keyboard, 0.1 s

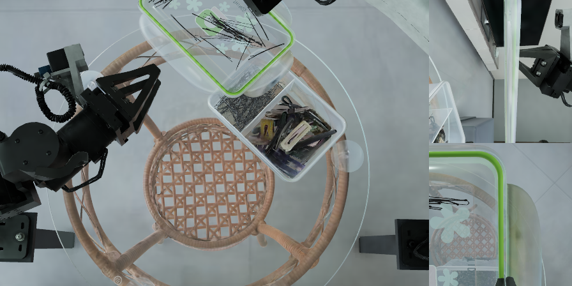R 43 652 355, -33 91 25, 71 7 70, 2. L -91 657 221, 71 7 70, 10 -100 0, 45. Camera 854, -1 98 20, 100 1 0

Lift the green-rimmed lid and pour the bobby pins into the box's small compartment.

R> a1 w1 x2 L> r1 x1
